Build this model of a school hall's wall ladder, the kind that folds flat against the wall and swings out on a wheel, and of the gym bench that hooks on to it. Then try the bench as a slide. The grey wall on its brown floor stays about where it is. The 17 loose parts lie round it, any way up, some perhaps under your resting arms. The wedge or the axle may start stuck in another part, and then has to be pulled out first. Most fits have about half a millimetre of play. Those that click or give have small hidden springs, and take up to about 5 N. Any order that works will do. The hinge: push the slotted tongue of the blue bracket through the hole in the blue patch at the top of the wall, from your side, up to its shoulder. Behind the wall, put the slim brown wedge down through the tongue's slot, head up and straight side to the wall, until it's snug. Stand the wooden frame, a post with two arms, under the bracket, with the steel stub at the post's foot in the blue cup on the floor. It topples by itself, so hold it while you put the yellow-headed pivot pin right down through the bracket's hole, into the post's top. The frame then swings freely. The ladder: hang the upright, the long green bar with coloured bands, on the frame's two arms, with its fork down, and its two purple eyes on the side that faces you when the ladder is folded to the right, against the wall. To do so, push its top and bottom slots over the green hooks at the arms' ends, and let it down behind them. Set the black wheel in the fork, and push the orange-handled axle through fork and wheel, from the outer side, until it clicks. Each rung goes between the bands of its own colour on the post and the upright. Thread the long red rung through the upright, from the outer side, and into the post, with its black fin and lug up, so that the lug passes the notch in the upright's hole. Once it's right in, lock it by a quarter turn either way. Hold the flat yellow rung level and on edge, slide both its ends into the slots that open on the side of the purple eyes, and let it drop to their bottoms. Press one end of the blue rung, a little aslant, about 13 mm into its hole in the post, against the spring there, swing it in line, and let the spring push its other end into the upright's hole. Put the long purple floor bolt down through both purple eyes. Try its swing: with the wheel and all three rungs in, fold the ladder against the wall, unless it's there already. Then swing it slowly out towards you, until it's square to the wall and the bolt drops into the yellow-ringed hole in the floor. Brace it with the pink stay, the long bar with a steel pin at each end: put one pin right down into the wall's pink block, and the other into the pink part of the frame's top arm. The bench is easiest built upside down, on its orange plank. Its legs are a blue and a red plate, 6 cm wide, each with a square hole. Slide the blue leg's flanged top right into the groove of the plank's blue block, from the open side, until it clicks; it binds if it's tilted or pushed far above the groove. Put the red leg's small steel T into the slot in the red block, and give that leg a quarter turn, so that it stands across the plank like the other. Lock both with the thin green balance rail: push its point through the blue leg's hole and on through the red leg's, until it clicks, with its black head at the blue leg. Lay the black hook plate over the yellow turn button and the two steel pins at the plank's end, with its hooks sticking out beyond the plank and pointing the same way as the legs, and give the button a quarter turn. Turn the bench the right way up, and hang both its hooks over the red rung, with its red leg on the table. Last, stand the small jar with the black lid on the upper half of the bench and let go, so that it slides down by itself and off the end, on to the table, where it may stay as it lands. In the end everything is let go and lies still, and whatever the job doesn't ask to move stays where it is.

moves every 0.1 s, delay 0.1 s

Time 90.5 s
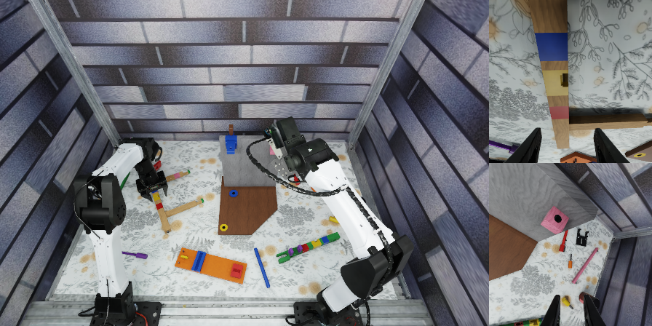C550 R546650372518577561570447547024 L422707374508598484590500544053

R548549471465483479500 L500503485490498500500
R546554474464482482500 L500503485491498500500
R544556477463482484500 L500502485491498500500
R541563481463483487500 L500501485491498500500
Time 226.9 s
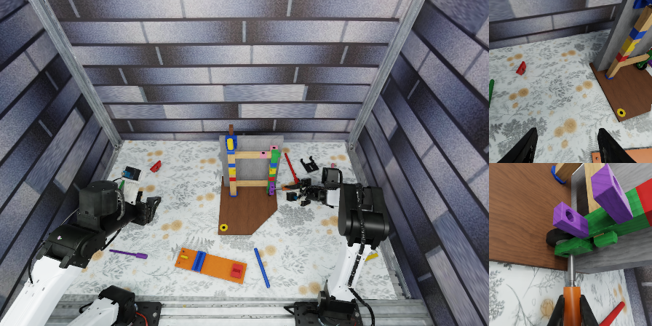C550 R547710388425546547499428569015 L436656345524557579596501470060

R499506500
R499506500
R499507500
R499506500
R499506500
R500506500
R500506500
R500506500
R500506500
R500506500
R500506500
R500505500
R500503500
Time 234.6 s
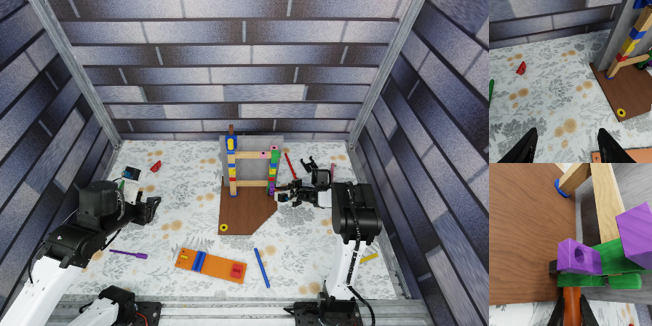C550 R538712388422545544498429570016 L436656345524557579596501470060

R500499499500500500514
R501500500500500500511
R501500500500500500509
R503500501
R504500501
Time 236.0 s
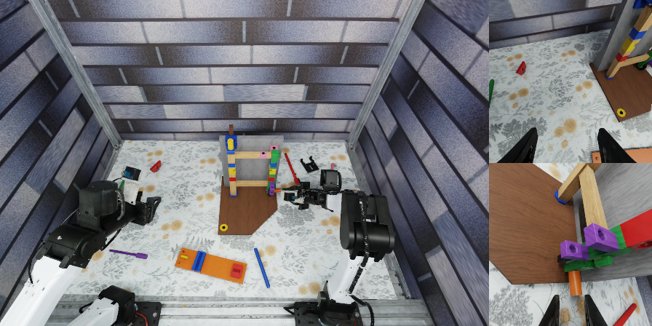C550 R545704379426550545511443582026 L436656345524557579596501470060

R544506478459537505500
R545509476458540505500
R545511474459542506500
R545511472460543506500
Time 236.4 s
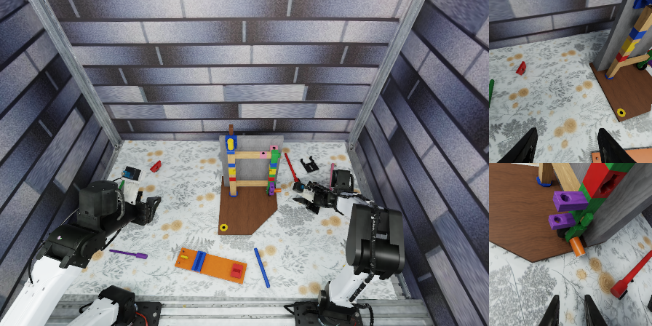C550 R557703373440564548543475587026 L436656345524557579596501470060

R545511469461545507500
R545511468463545506500
R544510466465546506500
R544511465466547506500
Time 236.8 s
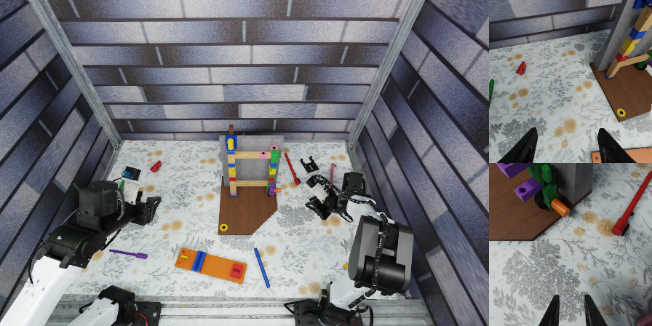C550 R569703365456576547576505564026 L436656345524557579596501470060

R543510462468548506500
R542510461469548506500
R540509459471548505500
R539509457472548505500
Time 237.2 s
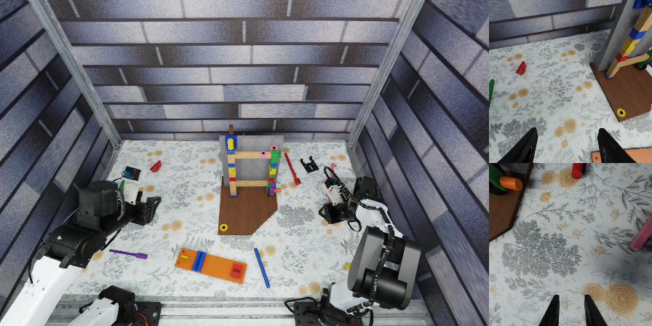C550 R580704355471586541595523520026 L436656345524557579596501470060

R537509456474549504500
R536508454475549503500
R534508452475549503500
R534508452476549502500
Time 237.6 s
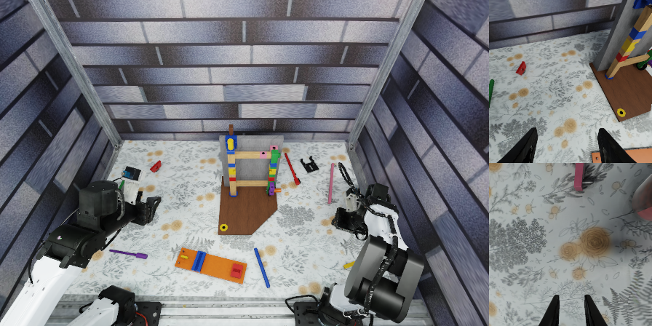C550 R590704343484594531592526470026 L436656345524557579596501470060

R531508452478547501500
R529507453479545500500
R525506455481541500500
R523506458483538499500
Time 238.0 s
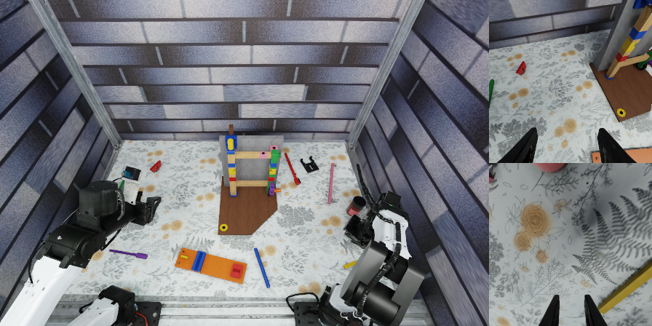C550 R598705331493598519568518429026 L436656345524557579596501470060

R519506462485533499500
R516506466486529498500
R514506471488523498500
R513506475490519498500
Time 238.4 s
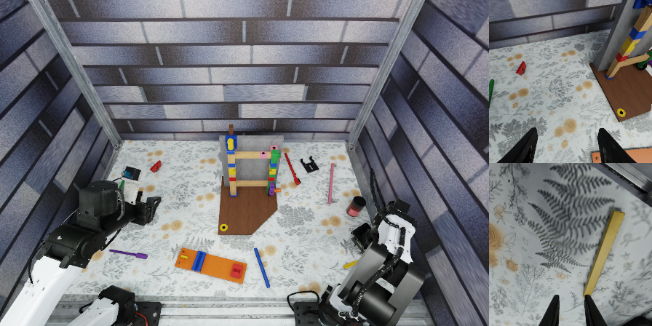C550 R601707323497599510545510411026 L436656345524557579596501470060

R511505481492513498500
R509504485494509498500
R507504488495506499500
R506504489495504499500
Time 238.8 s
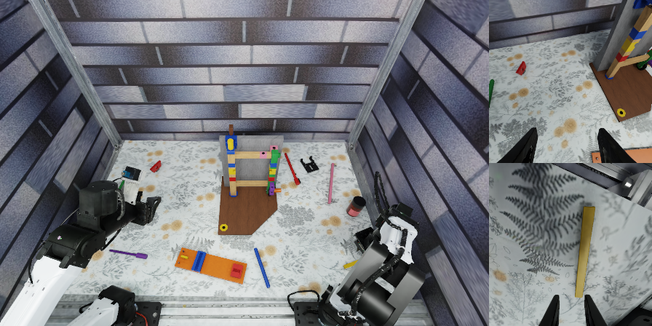C550 R603708320498600506536507407026 L436656345524557579596501470060

R506504490495503499500
R506504491496503499500
R506504491496503499500
R506503492496502499500
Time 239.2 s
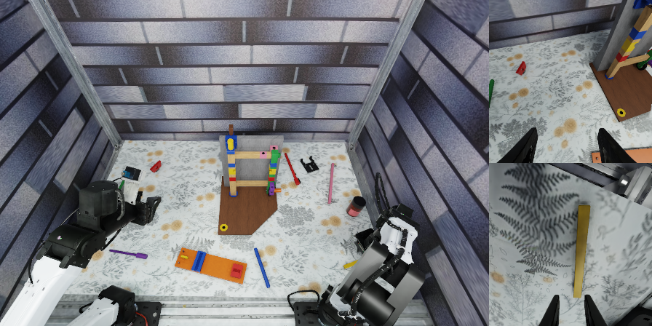C550 R603708319498600506534506406026 L436656345524557579596501470060

R506502493496502498500
R506502493496502498500
R506502493496502498500
R506502493496502499500
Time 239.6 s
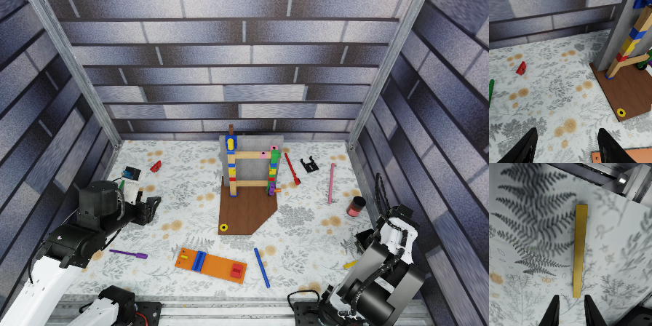C550 R603708319498600505534506406026 L436656345524557579596501470060

R506502493496501499500
R506502493497501499500
R506502493497501499500
R506502494497501499500
R506502493496501499500
R506502493496501499500
R506502493497501499500
R506502494497501499500
R506502494497501499500
R505502493496501499500
R505502494496501499500
R505502494497501499500
R506502493497501499500
R506502493497501499500
R505502494496501499500
R505502494496501499500
R505502493497501499500
R506502493497501499500
R506502493497501499500
R505502494496500499500
R505502494497500499500
R505502494497501499500
R506502493497501499500
R506502494497501499500
R506502494496500499500
R505502494496500499500
R505502494497501499500
R506502494497501499500
R506502493497501499500
R505502494496500499500
R506502494497500499500
R506502494497501499500
R506502494497501499500
R505502494496501499500
R505502494496500499500
R506502494497501499500
R506502493497501499500
R506502493497501499500
R506502494497500499500
R505502494496501499500
R505502494496501499500
R506502494497501499500
R506502493497501499500
R506502493497501499500
R505502494496500499500
R505502494496500499500
R506502494497501499500
R506502493497501499500
R506502493497501499500
R506502494497500499500
R505502494497500499500
R505502494496501499500
R505502494496501499500
R506502494497501499500
R506502493497501499500
R506502493497501499500
R505502494497500499500
R505502494497500499500
R505502494497501499500
R505502494497501499500
R505502494496501499500
R505502494497500499500
R506502493497501499500
R506502493497501499500
R505502494497500499500
R505502494497500499500
R506502494497501499500
R505502494496501499500
R505502494497501499500
R505502494497500499500
R506502493496501499500
R505502494496500499500
R505502494497500499500
R506502494497501499500
R506502493497501499500
R505502494497500499500
R505502494496500499500
R507502491495501498500
R509503488493501497500
R509503489494501497500
R508503490494501498500
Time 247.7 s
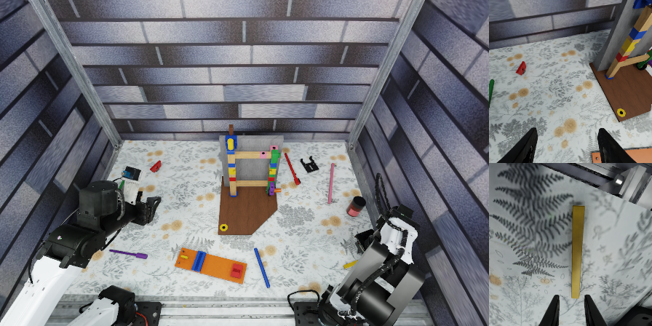C550 R603708318499600504533504406026 L436656345524557579596501470060

R508503490495501499500
R508503490495501499500
R508503491495501499500
R507503492495500499500
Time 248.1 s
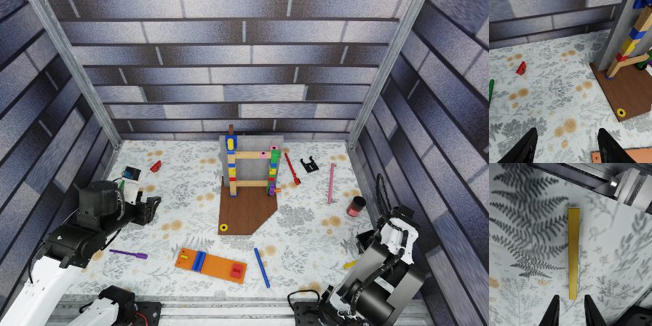C550 R604708318500600504532504405026 L436656345524557579596501470060

R506503492495500499500
R506503492495500499500
R506503493495500499500
R506503493495500499500
R506503493495500499500
R507503493495500499500
R506503493495500499500
R505502494496500499500
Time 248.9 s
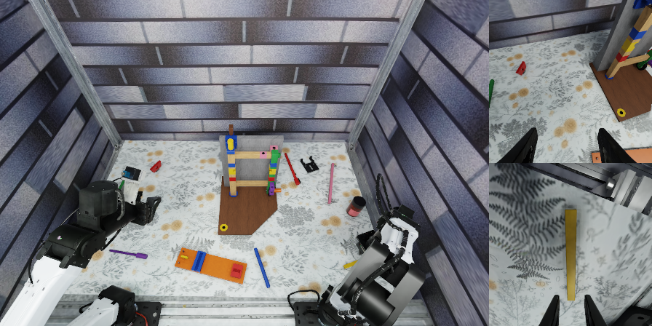C550 R604708317500600502532502405026 L436656345524557579596501470060

R505501495
R505501495
R504501496
R504501496
R504501496
R504501496
R504501496
R504501496
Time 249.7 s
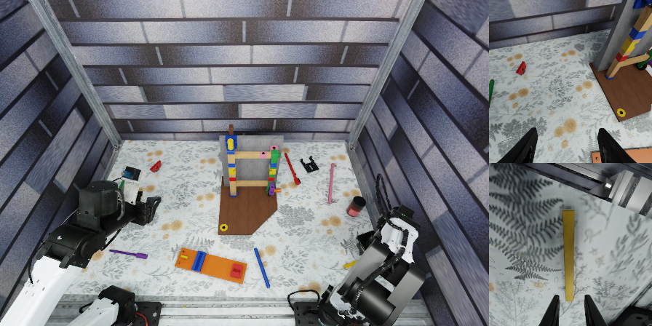C550 R605709317501600501532501405026 L436656345524557579596501470060

R504501496
R503500497
R503499499
R502499500
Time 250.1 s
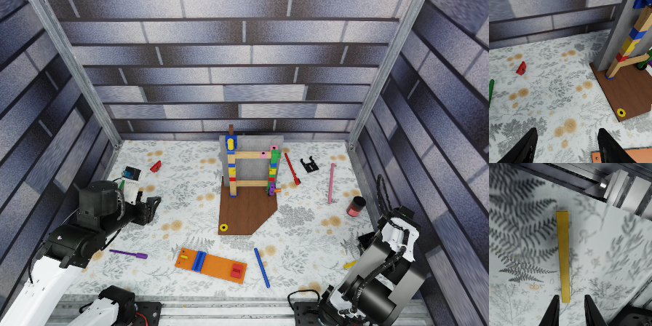C550 R605709316501600499532499405026 L436656345524557579596501470060

R502499501
R502499501
R502499501
R502499501
R502499501
R502499501
R502498501
R502498501
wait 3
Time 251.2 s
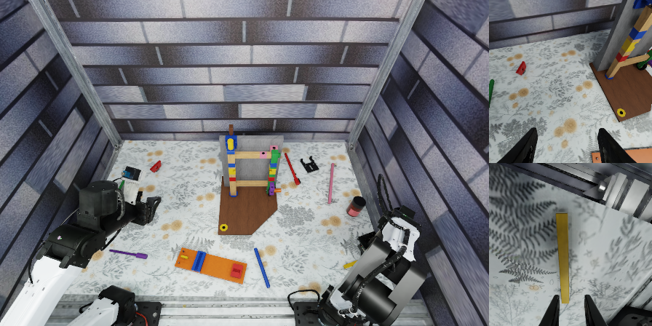C550 R606709316501600499532499405026 L436656345524557579596501470060

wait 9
R502506502501501500516
R504512504502501499516
R502517504502501499509
R499520503
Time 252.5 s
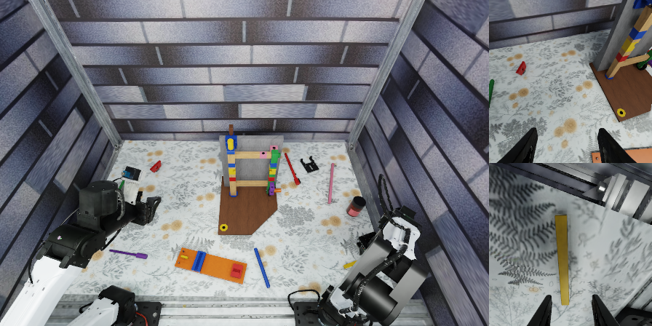C550 R606710316501600499532499405041 L436656345524557579596501470060

R497520502502500500500
R497515502
R498512502
R497512502501500501500
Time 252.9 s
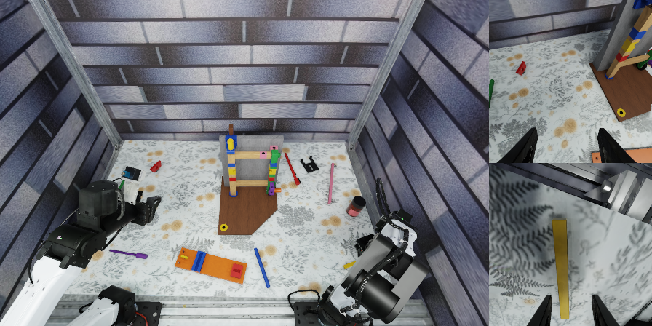C550 R606714316502600500532499405041 L436656345524557579596501470060

R496514500
R495513500
R495511499
R495509500
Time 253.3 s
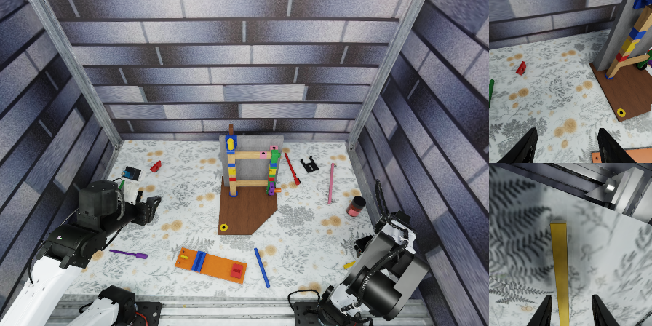C550 R606717316501600499532499405041 L436656345524557579596501470060

R495509499
R494509499500500502500
R495508499
R495507499
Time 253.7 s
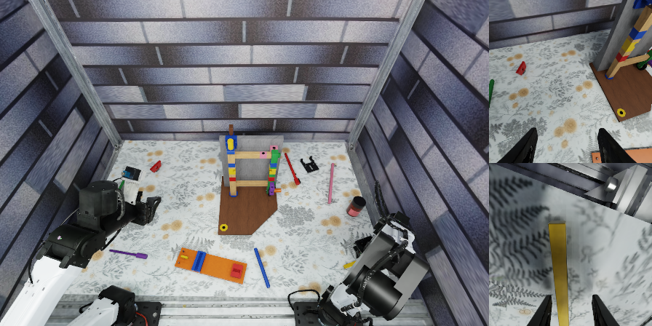C550 R606718316501600499532499405041 L436656345524557579596501470060

R495506500
R495505500
R495505500
R495505500
R495505500
R495505499
R495505499
R495505500
R495505500
R495505500
R495505499
R495505500
R495505500
R495505500
R495505499
R495505499
R496505500
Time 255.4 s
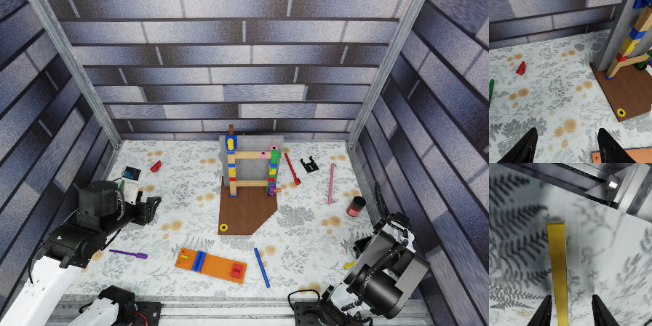C550 R606718316500600498532498405041 L436656345524557579596501470060

R496504501
R496504500
R496504500
R496503500
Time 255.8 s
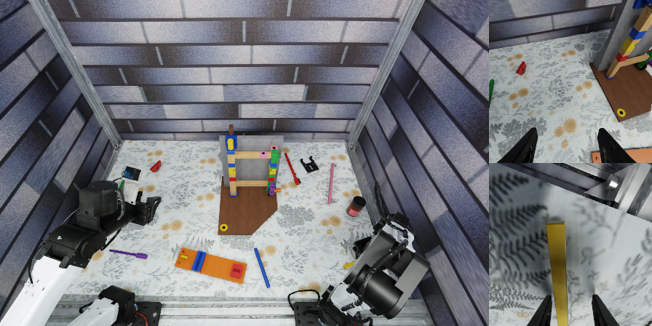C550 R606719316501600499532499405041 L436656345524557579596501470060

R496503500
R496503500
R496503500
R496503500
R497503500
R498502500
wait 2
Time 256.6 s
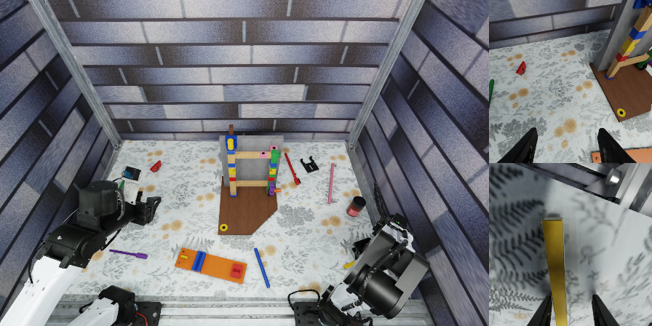C550 R605719315500600499532499405041 L436656345524557579596501470060

hold
hold
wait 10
R500500500500500500460
R500500500500500500460
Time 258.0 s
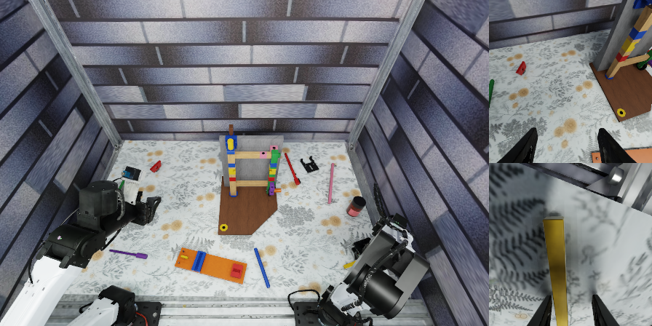C550 R605719315500600499532499405019 L436656345524557579596501470060

R500500500500500500481
R500500500500500500490
R500500500500500500490
R500500500500500500490
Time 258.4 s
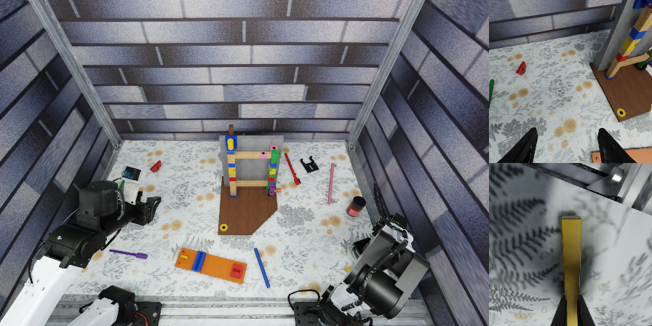C550 R605719315500600499532499405011 L436656345524557579596501470060

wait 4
R496492499499500501490
R492485498499500503490
R493475502501500501490
R496466507503499499490
R493461516506494494490
R487462520507490490490
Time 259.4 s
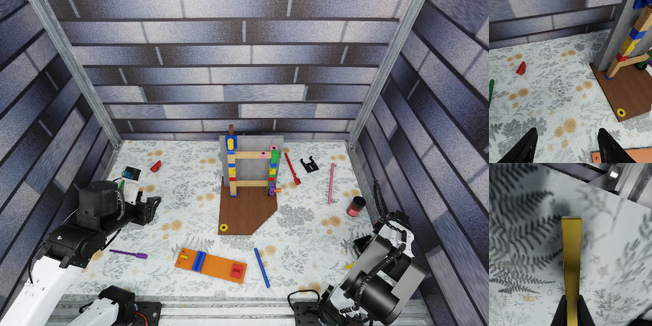C550 R604712317501600502533502406011 L436656345524557579596501470060

R477462527511485486490
R474461532515483483490
R470462539520483481490
R468464544524484480490
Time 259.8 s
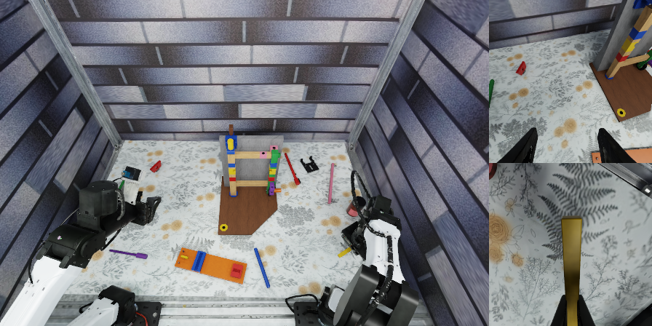C550 R592701328512597519554510417011 L436656345524557579596501470060

R464470549529488483490
R461473553532492486490
R458476556535497491490
R455474559539501495490
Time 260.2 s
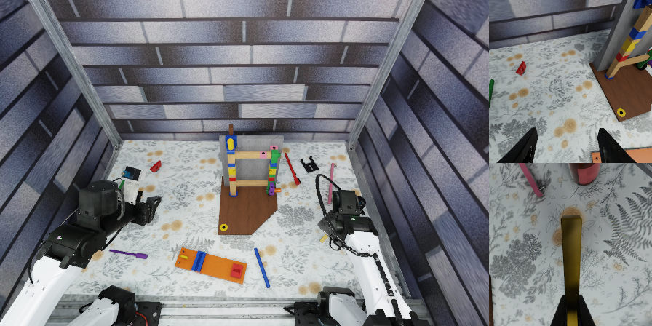C550 R575696340516587546572521434011 L436656345524557579596501470060

R451474558541505501490
R448472556543508506490
R446470552543512513490
R445468547543513519490
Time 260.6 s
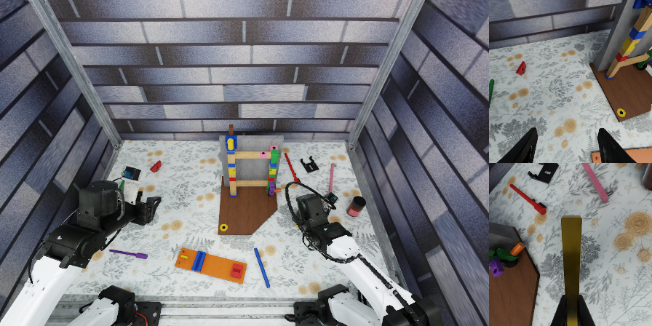C550 R555695353512570571575541447011 L436656345524557579596501470060

R446463541543515526490
R446459536543515530490
R448455531541514535490
R450451528539513539490
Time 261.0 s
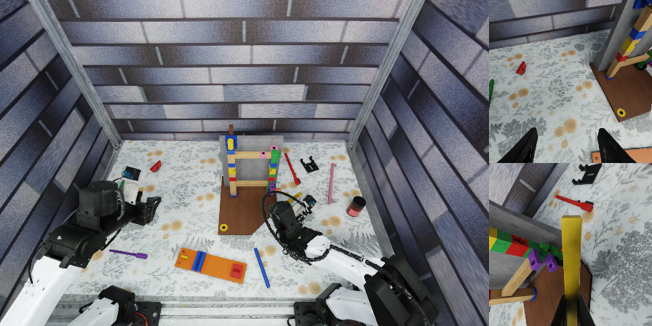C550 R535693361504547588561569461011 L436656345524557579596501470060

R455450525535512540490
R458450523532510541490
R463450523529508538490
R466448524527507537490
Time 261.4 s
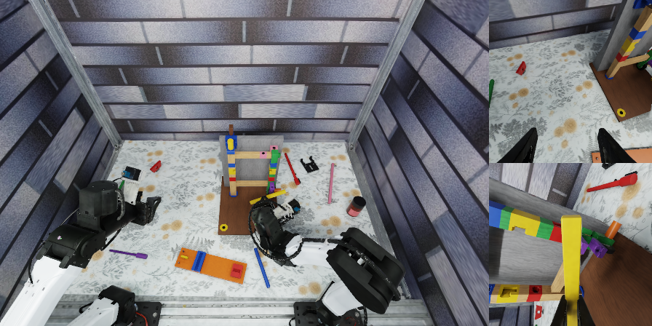C550 R521689366498525597534591477011 L436656345524557579596501470060

R472452525523505532490
R476458524520504528490
R483466524516503521490
R488473524512503516490
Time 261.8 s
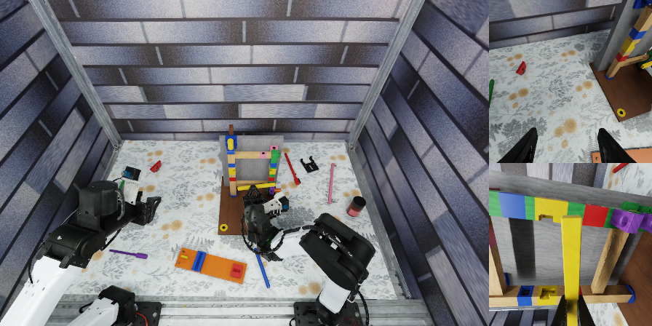C550 R512682374496509600511599492011 L436656345524557579596501470060

R494478519509503511490
R498481515507502508490
R500485510506501506490
R499487508505501505490
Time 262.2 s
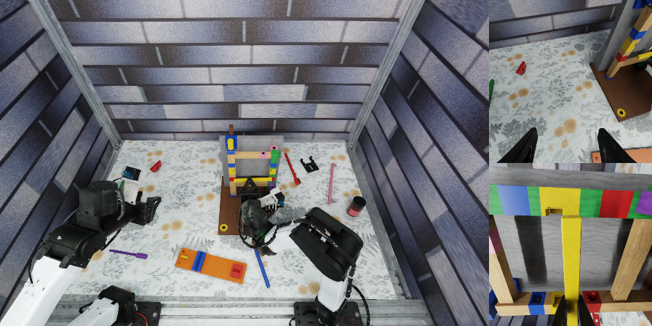C550 R511679377498504600504600496011 L436656345524557579596501470060

R497488507504501504490
R497488507504501504490
R497488506504501503490
R498490505504500503490
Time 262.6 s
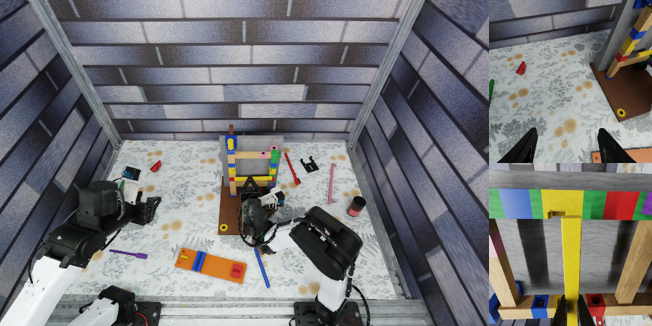C550 R510678378498503600503600497011 L436656345524557579596501470060

R498491505503500503490
R498491505504500503490
R498491505503501502490
R498491505503501502490
R499490505503501502490
R498490504503501502490
R498491504503501502490
R499491504503501502490
R499491504503501502490
R499491504503501502490
R498491504503501502490
R499490504503501502490
R499492504503501502490
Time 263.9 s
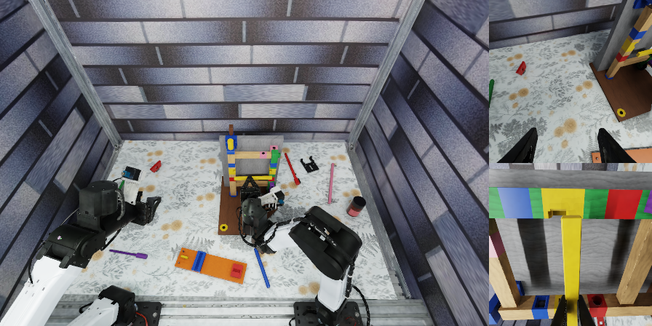C550 R510678378498503600502600497011 L436656345524557579596501470060

R499493503503501502490
R499493503503501502490
R499493503503501502490
R499492503503501502490
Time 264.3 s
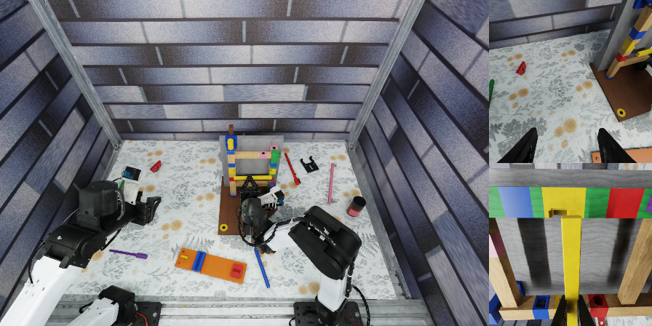C550 R510678379498503600502600497011 L436656345524557579596501470060

R499493503503501501490
R499493503503500501490
R499493503
R500492503
R500493503
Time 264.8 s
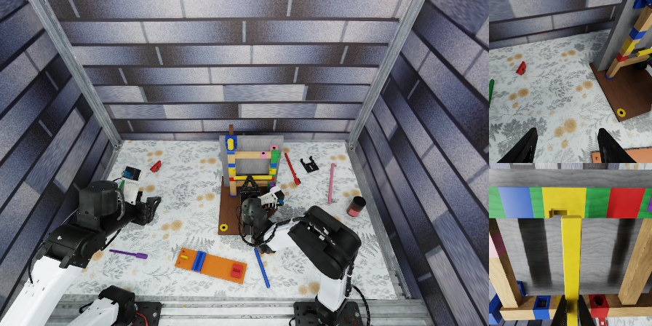C550 R510678379498502600501600498011 L436656345524557579596501470060

R499493503
R499493503
R499493503
R498493502
R498493502
R498493502
R499493502
R499493502
R499494502
R498494502
R498495502
